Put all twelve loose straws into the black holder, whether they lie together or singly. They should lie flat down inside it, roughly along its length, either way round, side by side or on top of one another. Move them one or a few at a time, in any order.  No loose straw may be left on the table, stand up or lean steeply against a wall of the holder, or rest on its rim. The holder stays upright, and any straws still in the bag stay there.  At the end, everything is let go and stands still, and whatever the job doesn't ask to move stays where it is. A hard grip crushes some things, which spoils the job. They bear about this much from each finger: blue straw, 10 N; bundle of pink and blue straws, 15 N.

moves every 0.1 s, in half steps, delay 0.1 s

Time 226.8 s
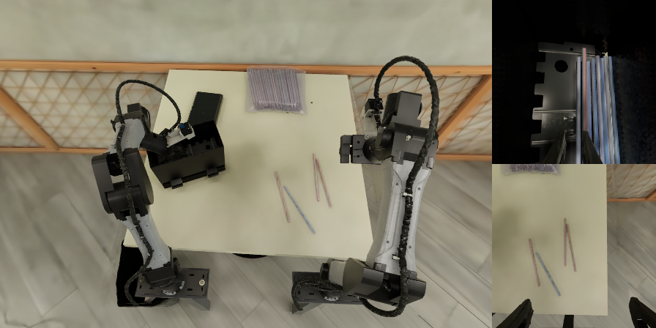C560 R571662353501587549600501497093 L448715388559579519532499405018

L506498496
L504498498
hold
hold
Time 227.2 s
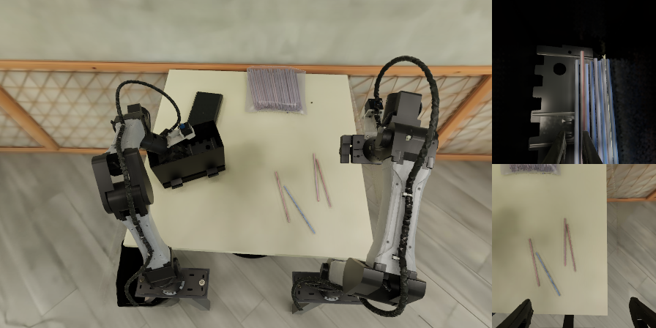C560 R571662353501587549600501497093 L448715387560578519531499405018

hold
L500486500504500502500
L498470502508498505500
L498448502517498507500
L496424504523498510500
L493386511535496515500
L489360515544492520500
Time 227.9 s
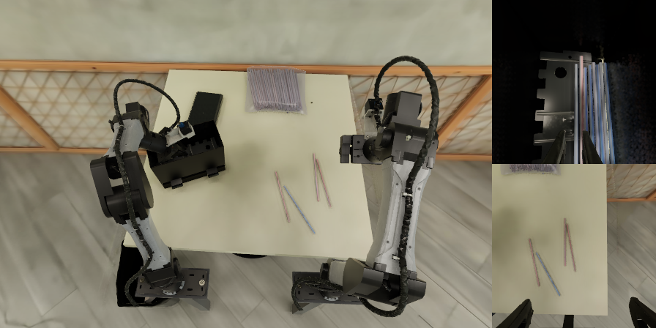C560 R571662353501587549600501497093 L449710387559577523531504405018

L495348514544468524518
L501344512542448527518
L537380491528416520510
L570422472513392511500
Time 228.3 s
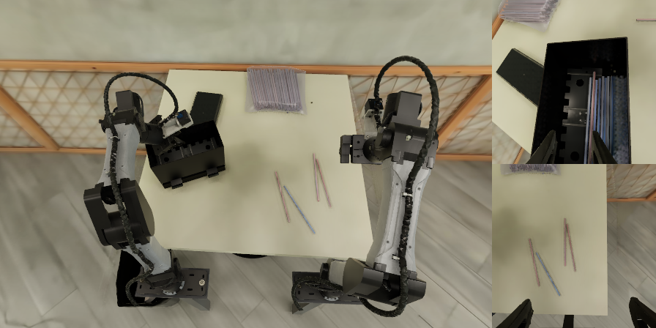C560 R571662353501587549600501497093 L450689386548576544541525412035

L595472458502382500500
L597492460501376494500
L593508466503378490500
L596516468507382487500
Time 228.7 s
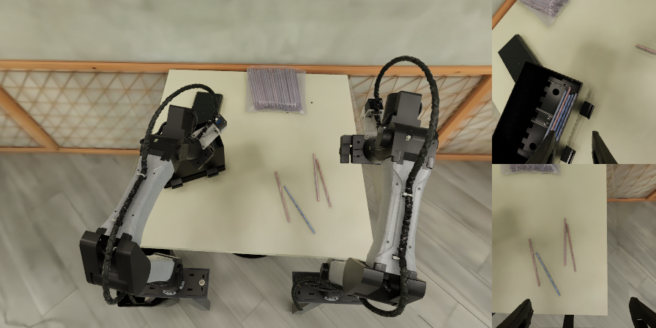C560 R571662353501587549600501497093 L474687372525581553569524432036

L596524470511386483500
L598538470508390481500
L602540473508394481500
L608532477514398479500
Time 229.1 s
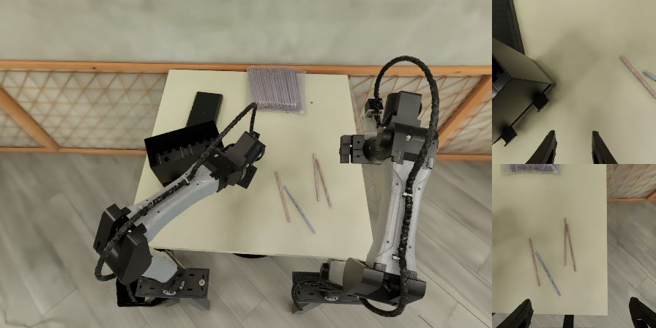C560 R571662353501587549600501497093 L496698361503585553590520462036

L610534477518402476500
L608544471518406478500
L604554471518408480500
L602560471518410480500
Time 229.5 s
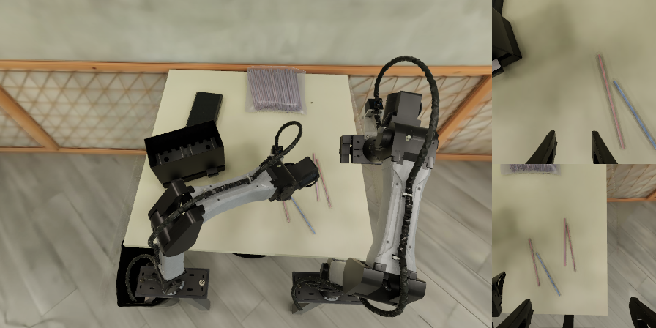C560 R571662353501587549600501497093 L518709353488587548599514499036

L600566475521416482500
L599570480521422482500
L578574491521442486500
L552576502519462490500
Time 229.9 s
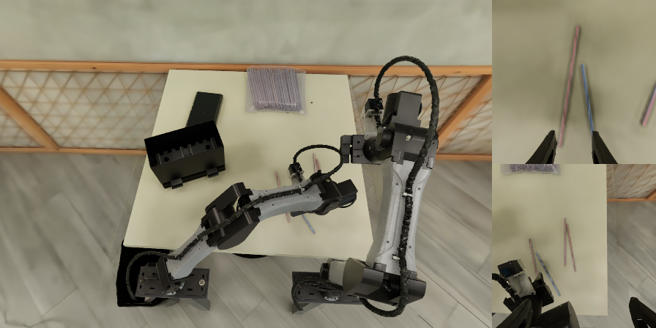C560 R571662353501587549600501497093 L538724347479587544593505535036

L519558506516480497500
L509540511516490499500
L509522515516496497500
L503520514514498501500
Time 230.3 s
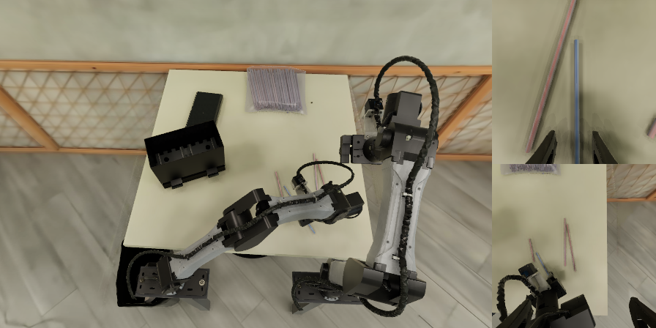C560 R571662353501587549600501497093 L542735346475587543589503545036

L499520512512498503500
L497518512512498505500
L495514510512500505500
L495510510512500505500
